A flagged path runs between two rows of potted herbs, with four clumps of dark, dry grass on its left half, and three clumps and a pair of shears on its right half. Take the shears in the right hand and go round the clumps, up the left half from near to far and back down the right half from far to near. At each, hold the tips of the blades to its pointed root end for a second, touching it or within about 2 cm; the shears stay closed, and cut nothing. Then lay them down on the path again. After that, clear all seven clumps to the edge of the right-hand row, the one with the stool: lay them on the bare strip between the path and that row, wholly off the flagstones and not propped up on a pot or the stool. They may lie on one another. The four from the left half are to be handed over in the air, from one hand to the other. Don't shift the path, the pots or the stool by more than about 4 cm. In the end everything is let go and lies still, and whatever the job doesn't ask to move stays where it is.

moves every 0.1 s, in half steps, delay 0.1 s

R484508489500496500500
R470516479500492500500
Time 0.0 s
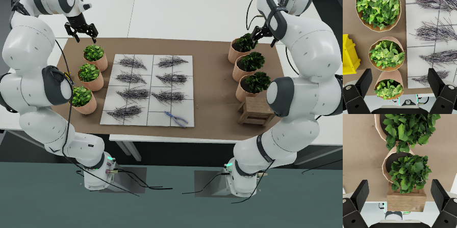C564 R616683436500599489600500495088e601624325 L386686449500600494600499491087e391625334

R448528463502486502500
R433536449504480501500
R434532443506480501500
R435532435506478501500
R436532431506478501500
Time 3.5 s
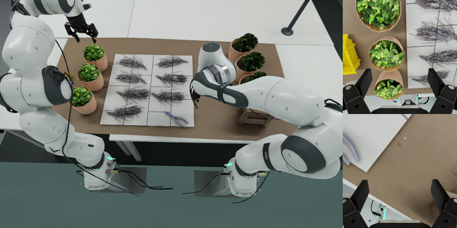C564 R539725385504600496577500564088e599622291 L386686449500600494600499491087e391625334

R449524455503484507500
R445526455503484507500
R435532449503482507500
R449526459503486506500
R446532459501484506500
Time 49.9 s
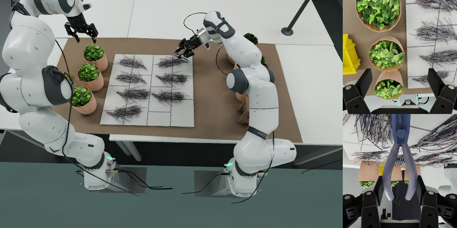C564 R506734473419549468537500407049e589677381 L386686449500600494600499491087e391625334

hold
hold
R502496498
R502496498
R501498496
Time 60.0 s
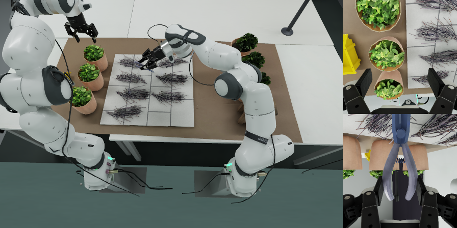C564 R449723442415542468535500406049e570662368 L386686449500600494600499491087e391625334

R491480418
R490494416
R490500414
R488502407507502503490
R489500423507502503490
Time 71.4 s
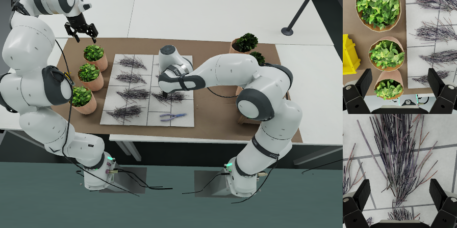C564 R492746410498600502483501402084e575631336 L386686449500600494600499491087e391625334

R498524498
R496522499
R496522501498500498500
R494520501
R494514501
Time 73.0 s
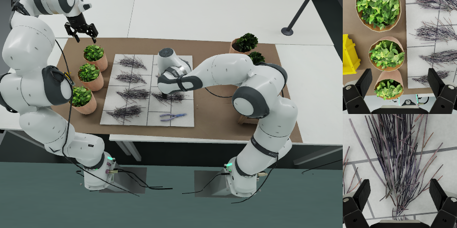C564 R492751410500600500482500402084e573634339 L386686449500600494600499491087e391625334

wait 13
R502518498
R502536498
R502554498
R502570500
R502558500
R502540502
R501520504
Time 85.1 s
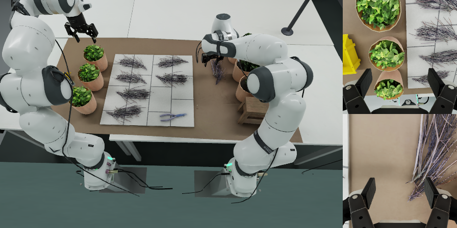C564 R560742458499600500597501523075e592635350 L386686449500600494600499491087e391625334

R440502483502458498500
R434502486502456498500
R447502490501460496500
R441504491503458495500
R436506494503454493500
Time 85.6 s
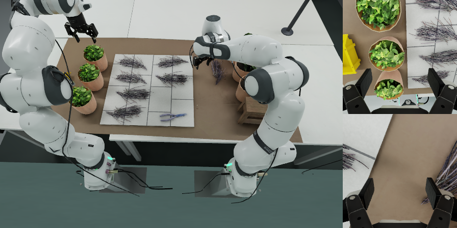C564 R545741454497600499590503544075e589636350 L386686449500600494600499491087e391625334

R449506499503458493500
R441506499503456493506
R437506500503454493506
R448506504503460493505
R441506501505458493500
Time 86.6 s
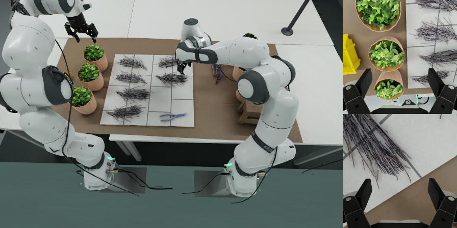C564 R518741447497600498561503580081e582639353 L386686449500600494600499491087e391625334

R436506504505458493506
R431506503505454495506
R442506507503458495505
R446514506503460495500
R453518509505462495500
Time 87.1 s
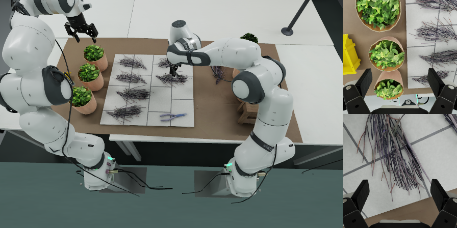C564 R505741444498600498541503591086e578642355 L386686449500600494600499491087e391625334

R457522510505464495500
R470518512505472495500
R483524516505478495500
R495526517505482495500
R501528518505484495500
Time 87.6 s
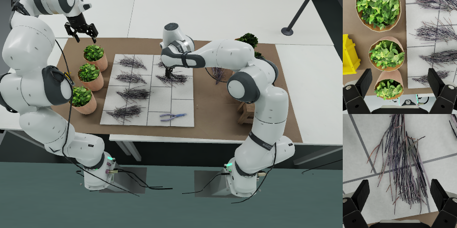C564 R498745443498600498529503596086e575646358 L386686449500600494600499491087e391625334

R501528518506486497500
R499526518506486497500
R497524519507486497500
R496524521508486499500
R496522521508486499500
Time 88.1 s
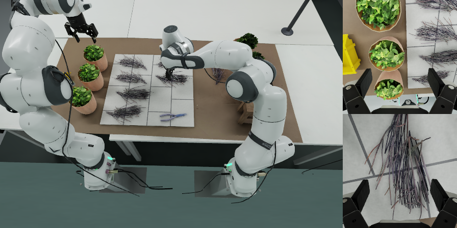C564 R498749443499600496526504596086e575647359 L386686449500600494600499491087e391625334

R496518521508488499500
R498512521508490499500
R498508521510490498500
R498506521510490498500
R498506521510490498500
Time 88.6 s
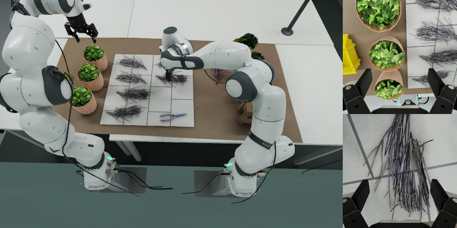C564 R498750443500600496525504597086e574648360 L386686449500600494600499491087e391625334

R498506521508490499500
R499506516506492501500
R498504511
R499502506
hold
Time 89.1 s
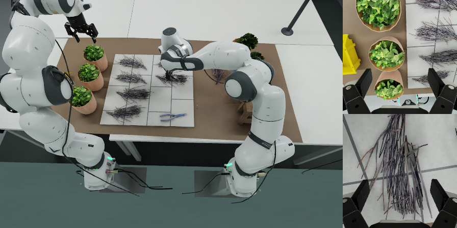C564 R497751445500600500521500598086e574648360 L386686449500600494600499491087e391625334

hold
hold
hold
hold
hold
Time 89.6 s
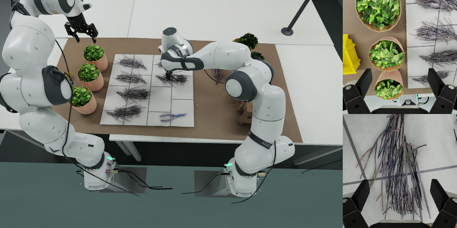C564 R498751445500600500521500598086e574649361 L386686449500600494600499491087e391625334

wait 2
R502520498
R502538498
R502556500
R502568500
R504552499
R506532499
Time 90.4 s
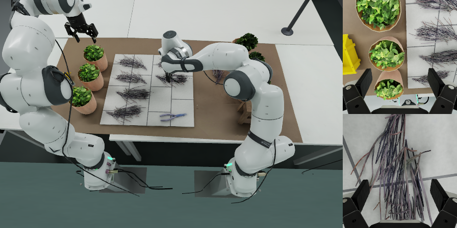C564 R497759445499600499520501598086e574651363 L386686449500600494600499491087e391625334

R508512499
R510500498
R508498499
R507498497
R507496495502504498460
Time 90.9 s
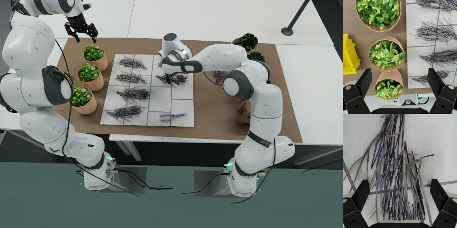C564 R497761446499600499520501598086e574653364 L386686449500600494600499491087e391625334

R505496493502502498460
R503496493502502498460
R501496496502502498460
R501502496500502498460
R502504500500502500460
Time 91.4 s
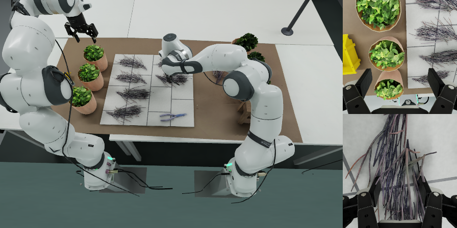C564 R498760445500600500521500598058e573651362 L386686449500600494600499491087e391625334

R500502502500500500460
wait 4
R503464504500506500490
R505424503500514500490
R525402512498530500490
R543392514496542501490
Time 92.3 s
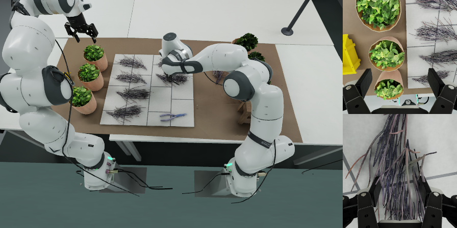C564 R499755446501600502527498596058e574649361 L386686449500600494600499491087e391625334

R558414517494550503490
R566444516493554505490
R568474516491556506490
R569492511491558506490
R569500507491558506490
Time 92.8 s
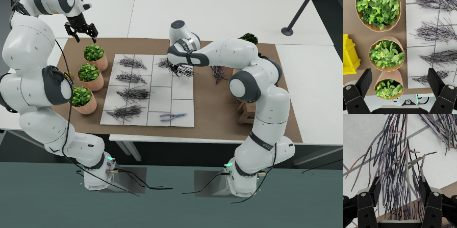C564 R512744454502600504557495582058e578644358 L386686449500600494600499491087e391625334

R567498508491556506490
R565494508491556508490
R565490508494556509490
R565490510494556509490
R563490510496556509490
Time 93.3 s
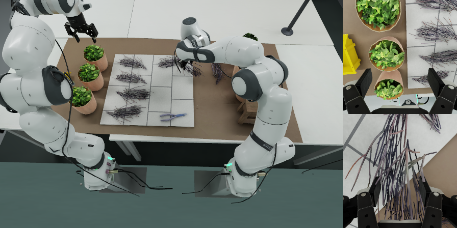C564 R528745459503600502583496556058e582643358 L386686449500600494600499491087e391625334

R561490513496558509490
R559492513496558509490
R558492514496556509490
R558494516496556511490
R558498516496556511490
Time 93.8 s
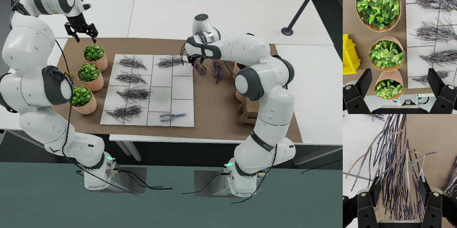C564 R544744464504600502597495522058e585642358 L386686449500600494600499491087e391625334

R558500517496556511490
R552514517496552511490
R544528516498548511490
R525546512498538511490
R506558509498526511490
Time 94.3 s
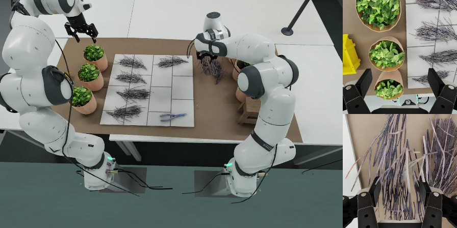C564 R558747468504600502599496490058e588643359 L386686449500600494600499491087e391625334

R493560505496518511490
R483546505496510511490
R479538506496506511490
R477532506498504511490
R476528504498504511490
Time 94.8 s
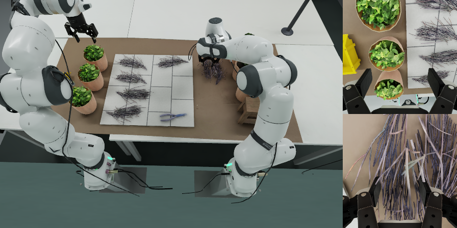C564 R560755469504600501599496483058e588645361 L386686449500600494600499491087e391625334

R476528504498502511490
R478528504498502511490
R478528504498502511490
R478528504498502509490
R478524504498502509490
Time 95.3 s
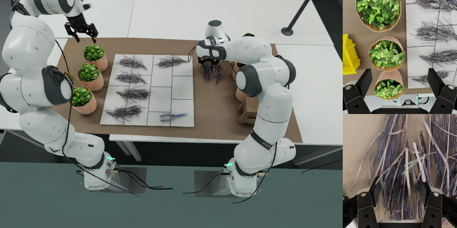C564 R560759469504600501598496483058e588646362 L386686449500600494600499491087e391625334

R478518504498502509490
R478512504498502509490
R478508504498502509490
R478506504498502509490
R480506504498502509490
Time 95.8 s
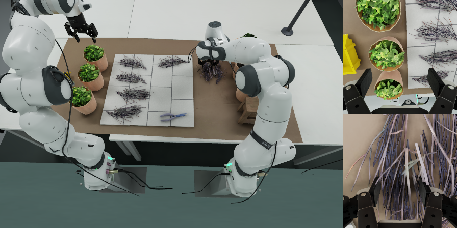C564 R559760468503600500598498482058e588647363 L386686449500600494600499491087e391625334

R485506505499500506490
R489502506
R491500508
R493498505
R496498503
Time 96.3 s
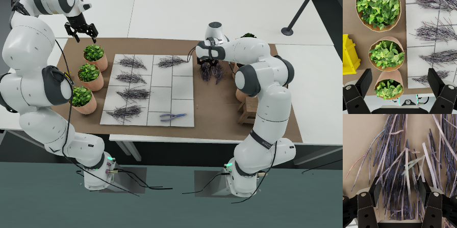C564 R558761469500600500598500481058e588647363 L386686449500600494600499491087e391625334

hold
hold
hold
hold
hold
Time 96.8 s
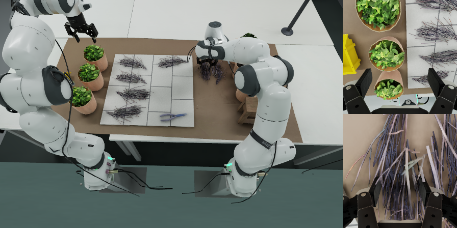C564 R557761469500600500598500482058e587648364 L386686449500600494600499491087e391625334

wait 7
R502498500500500500514
R500498500500500500514
R500498500500500500514
R500498500500500500509
hold
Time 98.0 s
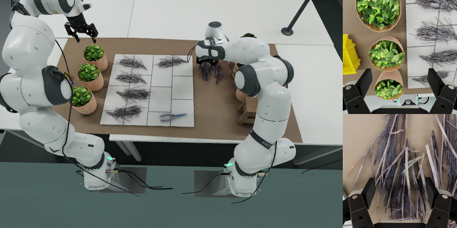C564 R557761469500600500598500482071e588648364 L386686449500600494600499491087e391625334

hold
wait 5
R500464500500506500500
R498430500498512500500
R482402503498526502500
R467388506498540502500
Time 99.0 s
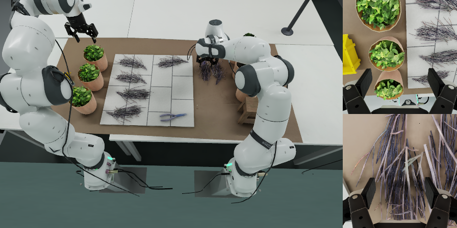C564 R557755470499600499598501479071e587647363 L386686449500600494600499491087e391625334

R449408508498552502500
R435436510496556503500
R425470514496556501505
R423494521496558501505
R422508529496558501507
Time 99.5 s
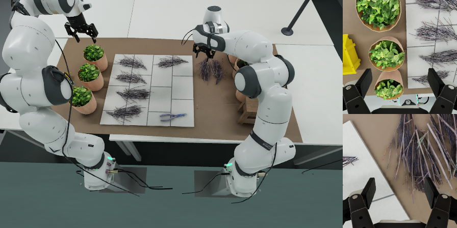C564 R546740470495600497587503451076e585646361 L386686449500600494600499491087e391625334

R421516533496558501500
R422518537496558501500
R422516537496558501500
R422514537496558499500
R422510537498560498500
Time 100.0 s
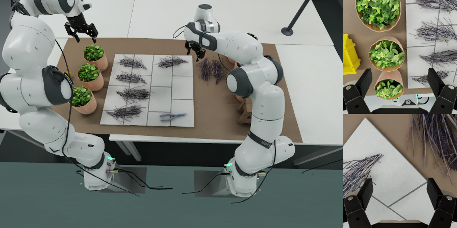C564 R531740473491599496566503425078e579653366 L386686449500600494600499491087e391625334

R422510537498560498506
R420510538498558498506
R419510536498558500508
R420512538498558500500
R425520536498556498500
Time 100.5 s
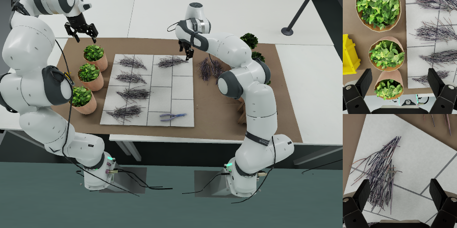C564 R516740477487599496537501407086e573662370 L386686449500600494600499491087e391625334

R435526533498550498500
R445530531500542498500
R462536525502532498500
R477538521501524496500
R489534516503518495500
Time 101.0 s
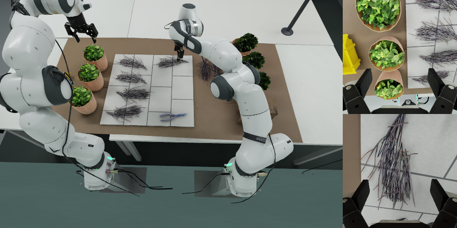C564 R507744480485599496517499401086e568672373 L386686449500600494600499491087e391625334

R493530516503516495500
R492528514503514495500
R490526514506514497500
R489528516506514497500
R489526516506514497500
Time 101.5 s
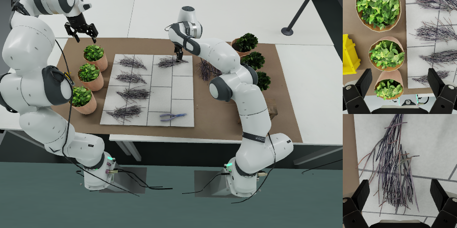C564 R507748480485599496513498401086e568674374 L386686449500600494600499491087e391625334

R490522514506512497500
R493518516507510497500
R493514516507510495500
R494512513507510495500
R494512511505510495500
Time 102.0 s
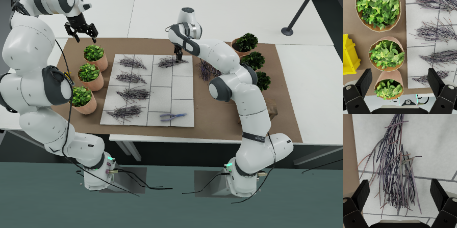C564 R506749481485599496511498401086e567675374 L386686449500600494600499491087e391625334

R494512509506508497500
R495510507504504497500
R499506504
hold
R502498502
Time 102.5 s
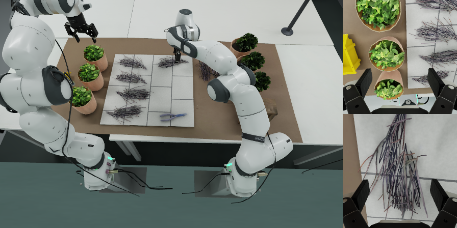C564 R505751482487599499508500400086e566676374 L386686449500600494600499491087e391625334

R502496502
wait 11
R499518496
R499538496
R497556496
R498568498
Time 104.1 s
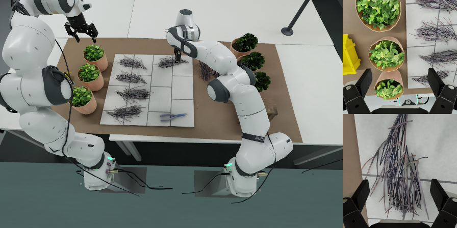C564 R506753482487599499507500400086e566677374 L386686449500600494600499491087e391625334

R496554501
R496534501
R496516501
R496504499
R496500499
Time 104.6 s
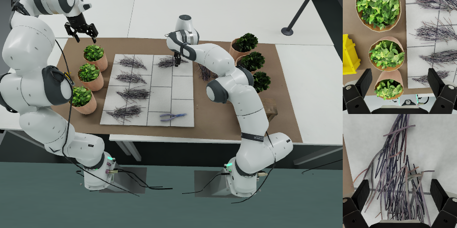C564 R506760482487599499507499400086e565679375 L386686449500600494600499491087e391625334

hold
R501502496500498502460
R503500495500498500460
R503496495498498500460
R503494495498498500460
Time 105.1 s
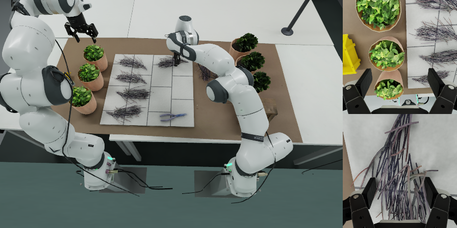C564 R505760482486599500507501400058e565679375 L386686449500600494600499491087e391625334

R503502495498498500460
R503504495498500500460
R502502498500500500460
hold
hold
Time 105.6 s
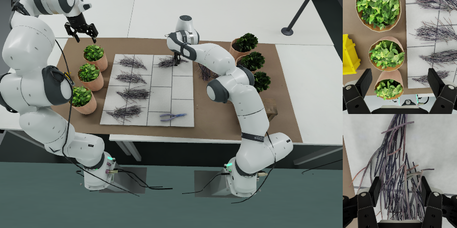C564 R506760482486599499508500400058e566678375 L386686449500600494600499491087e391625334

hold
hold
R500470500500496500490 L504506491500506500500
R502440500500492500490 L508514480502512498500
R504426497500490500490 L512516475502514498500
